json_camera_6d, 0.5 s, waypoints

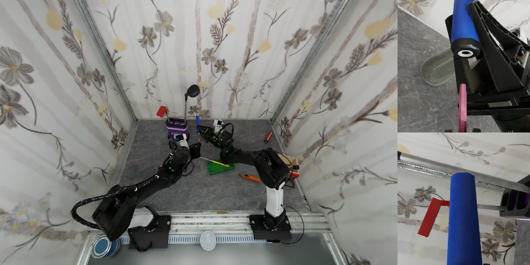R 2 -25 861, -75 -58 32, 6 42 91, 24. L -4 70 810, 49 -48 73, 66 -34 -67, 14. Camera 897, 1 -63 -78
{"right": {"position": [0.002, -0.025, 0.861], "rotation": [0.657, -0.700, 0.280, 0.059, 0.418, 0.906], "gripper": 0.024}, "left": {"position": [-0.004, 0.070, 0.810], "rotation": [-0.569, -0.807, -0.156, 0.663, -0.338, -0.668], "gripper": 0.014}}

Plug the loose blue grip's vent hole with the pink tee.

{"right": {"position": [0.002, -0.026, 0.861], "rotation": [0.658, -0.698, 0.282, 0.057, 0.420, 0.906], "gripper": 0.000}, "left": {"position": [-0.001, 0.059, 0.813], "rotation": [-0.561, -0.816, -0.139, 0.661, -0.340, -0.669], "gripper": 0.000}}
